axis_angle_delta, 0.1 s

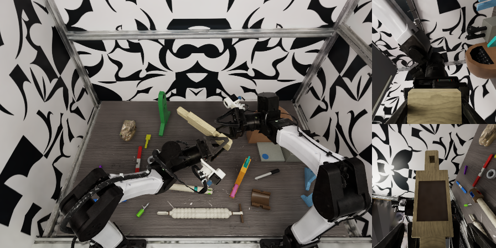R 337 -51 299, -9 99 -9, 25 -7 -97, 79. L 272 -66 286, 32 -93 15, 27 -6 -96, 60. Camera -126 59 882, 63 0 -78, 0 -100 0

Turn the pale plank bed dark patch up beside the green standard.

right position: -0.1 1.6 0.2; rotation: -0.02 -0.99 -0.10 0.9; gripper: 8.0
left position: 0.0 0.0 0.0; rotation: 0.66 0.75 -0.01 0.1; gripper: 4.6
